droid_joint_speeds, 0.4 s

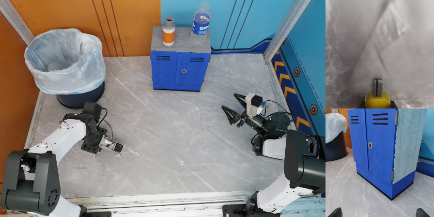R joints -16 104 28 76 -58 1, 392 -269 149, 75 67 0, 67 -75 -1, 75. L joints -8 99 58 -48 -1 102, 284 266 15, 1 1 -100, -94 34 -1, 24. Camera 2 18 860, 47 -3 -88, -5 -100 0

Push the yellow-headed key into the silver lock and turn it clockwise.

[0.00, 0.00, 0.00, 0.00, 0.00, 0.00, 0.18, -0.07, -0.05, 0.24, -0.31, 0.00, -0.22, 1.00]
